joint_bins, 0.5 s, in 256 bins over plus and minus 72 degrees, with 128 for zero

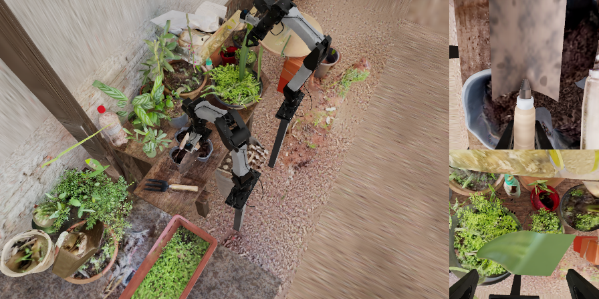R joints -12 76 97 -84 -7 -11, 273 -307 314, 47 3 -88, 2 -100 -2, 95. L joints -21 101 71 -66 -11 -114, 279 199 79, -3 21 -98, 100 4 -2, 22. Camera -176 762 1361, 23 -41 -88, -87 -49 0

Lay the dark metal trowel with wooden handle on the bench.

128 128 128 128 128 128 255 128 125 141 112 128 128 0
